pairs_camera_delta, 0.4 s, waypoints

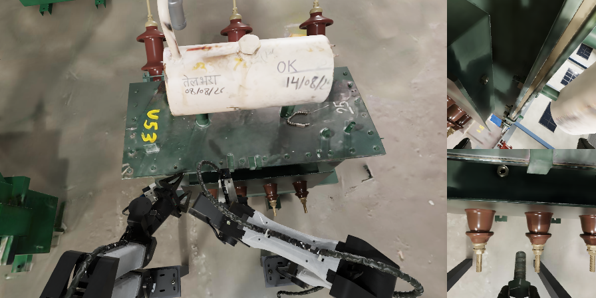R 19 158 774, 2 -10 99, 99 -14 -4, 15. L -122 112 806, 53 -59 61, -23 -79 -56, 76. Camera 803, -1 -38 -92

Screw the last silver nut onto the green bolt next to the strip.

R: position x=-18 y=-20 z=-5 rotation rx=+4.9 ry=-3.3 rz=+2.5 grip=-15 | L: position x=+0 y=+0 z=+0 rotation rx=-0.1 ry=+0.0 rz=+0.0 grip=+1
